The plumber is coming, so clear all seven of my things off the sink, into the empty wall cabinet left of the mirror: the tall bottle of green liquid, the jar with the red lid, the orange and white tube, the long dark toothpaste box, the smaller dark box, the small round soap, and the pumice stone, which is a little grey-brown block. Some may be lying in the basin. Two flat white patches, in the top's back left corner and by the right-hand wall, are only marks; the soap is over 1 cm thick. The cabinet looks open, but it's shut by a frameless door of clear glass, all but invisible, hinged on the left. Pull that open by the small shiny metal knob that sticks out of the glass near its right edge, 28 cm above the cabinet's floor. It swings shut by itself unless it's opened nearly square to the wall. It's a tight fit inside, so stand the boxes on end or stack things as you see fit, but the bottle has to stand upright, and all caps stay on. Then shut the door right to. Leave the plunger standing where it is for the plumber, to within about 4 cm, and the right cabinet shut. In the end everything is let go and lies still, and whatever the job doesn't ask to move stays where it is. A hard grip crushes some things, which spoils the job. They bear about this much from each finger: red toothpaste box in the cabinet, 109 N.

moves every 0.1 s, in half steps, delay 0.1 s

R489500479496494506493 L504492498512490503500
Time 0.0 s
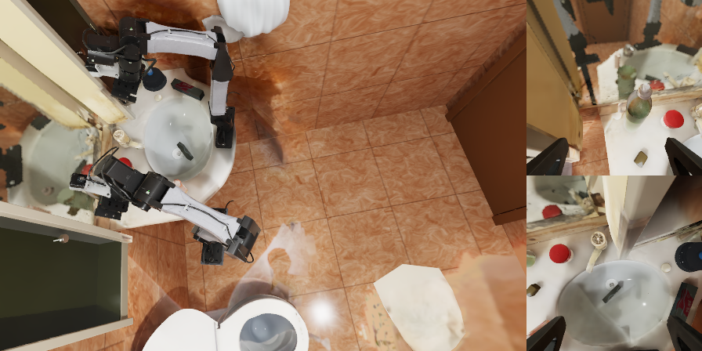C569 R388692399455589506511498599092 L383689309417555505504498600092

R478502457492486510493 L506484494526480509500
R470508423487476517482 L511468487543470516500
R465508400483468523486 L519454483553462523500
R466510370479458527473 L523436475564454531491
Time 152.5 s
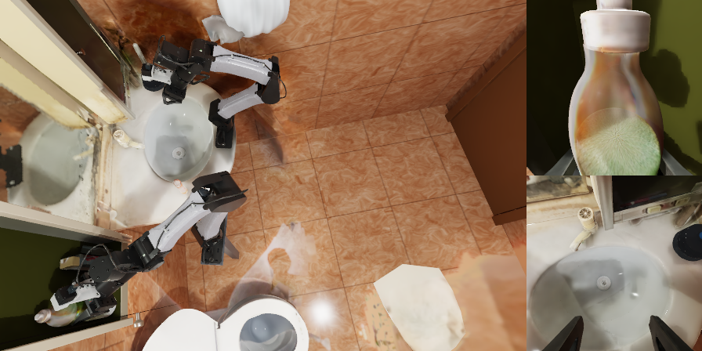C569 R413710408437577503506501600060 L374697233422516440440506580057

L496496496498496502490
L498496498
L498496498
L498496498
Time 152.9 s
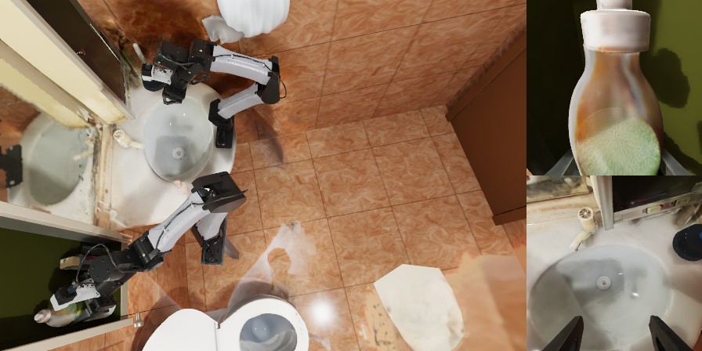C569 R413710408437577503506501600060 L374697233422516439440507579057

L498496498
L500496498
L500496498
L500496498
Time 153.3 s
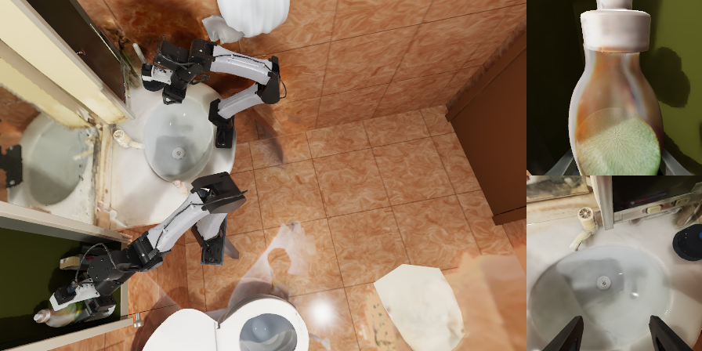C569 R413710408437577503506501600060 L374697233423516439439507579056

L500496498
L500496500498498502514
L500496500498500502511
L500498500500500502507
L500540504509502486500
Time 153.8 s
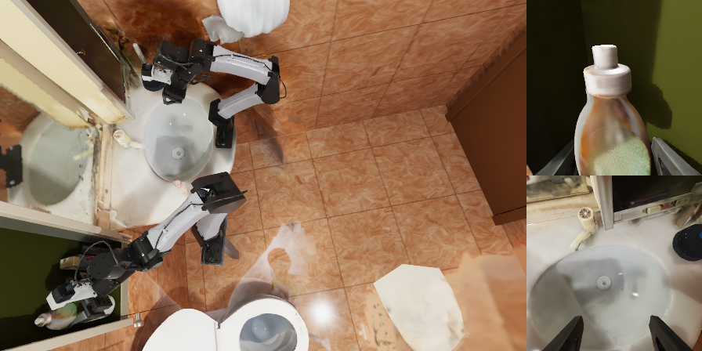C569 R413710408437577503506501600060 L374689232422504437437506578067

L500568502517502477500
L500576502519502473500
L515584511523500469500
L529592523524500463500
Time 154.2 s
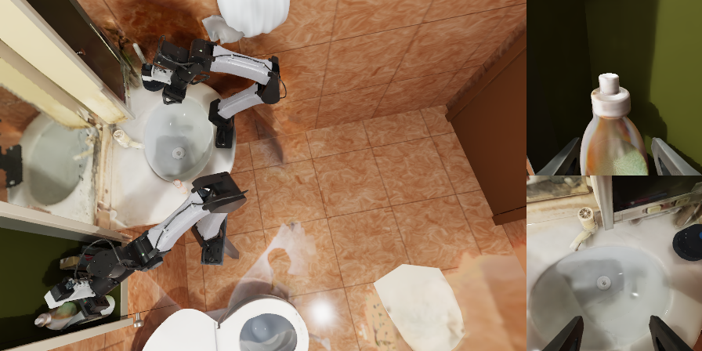C569 R413710408437577503506501600060 L374687232422501437437506578067

L542578546522506463500
L549568566518512465500
L548592584520528453500
L541626592521542437500
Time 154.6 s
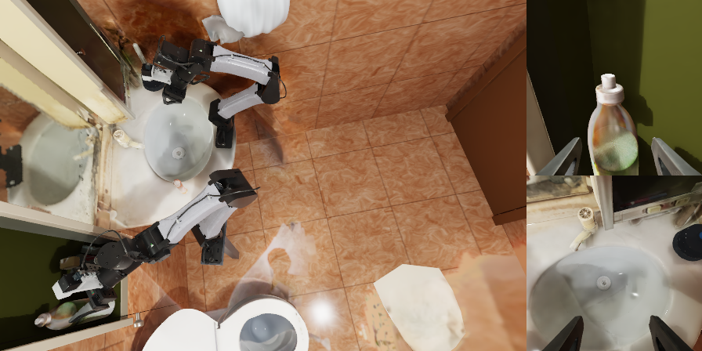C569 R413710408437577503506501600060 L380683238421502439439507579067

L546654614522558423500
L555662633520570417500
L567644651516578423500
L572622667513582433500
